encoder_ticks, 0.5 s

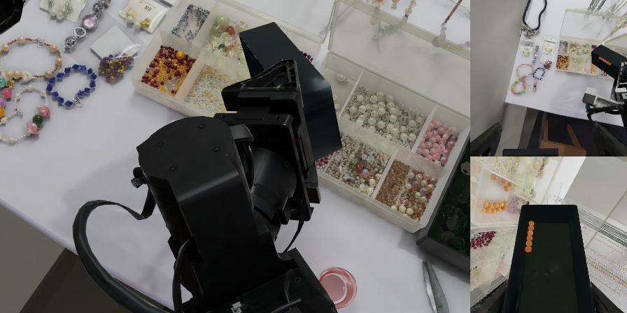R joints 43 89 38 17 42 -91, 354 -48 135, 91 -5 -41, 39 39 83, 71. L joints -17 79 99 -84 -6 -14, 277 165 319, 47 -2 -88, -2 -100 2, 92. Camera 132 -65 606, 32 10 -94, 31 -95 0
2542,3060,2479,2245,2530,1015,71,1851,2941,3180,1092,1976,1885,92

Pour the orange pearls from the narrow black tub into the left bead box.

2618,3136,2451,2335,2686,936,61,1851,2941,3180,1092,1976,1885,92
